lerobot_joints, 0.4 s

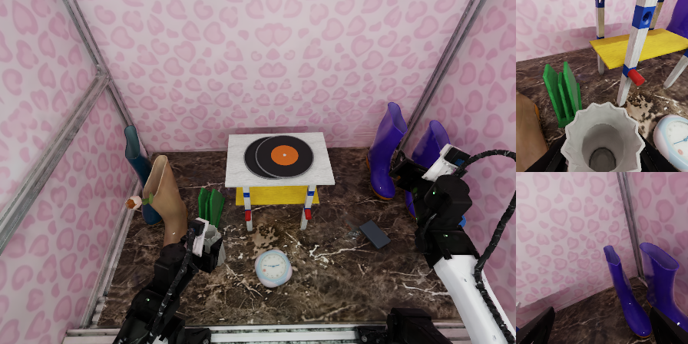R joints -2 52 47 1 11 20, 346 -352 357, 97 -23 -7, -24 -91 -33, 93. L joints -22 25 15 -11 1 0, 238 203 168, 85 -36 -38, -39 -92 1, 61. Camera -119 55 892, 64 1 -77, -1 -100 -2
{"right_j1.pos": -2.3, "right_j2.pos": 51.7, "right_j3.pos": 47.3, "right_j4.pos": 1.5, "right_j5.pos": 11.0, "right_j6.pos": 20.0, "right_grip.pos": 100, "left_j1.pos": -21.9, "left_j2.pos": 25.2, "left_j3.pos": 15.1, "left_j4.pos": -11.5, "left_j5.pos": 0.8, "left_j6.pos": -0.4, "left_grip.pos": 65}

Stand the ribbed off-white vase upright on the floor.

{"right_j1.pos": -2.3, "right_j2.pos": 51.7, "right_j3.pos": 47.3, "right_j4.pos": 1.5, "right_j5.pos": 11.0, "right_j6.pos": 20.0, "right_grip.pos": 100, "left_j1.pos": -22.0, "left_j2.pos": 24.7, "left_j3.pos": 8.8, "left_j4.pos": -5.1, "left_j5.pos": 0.6, "left_j6.pos": -0.2, "left_grip.pos": 21}
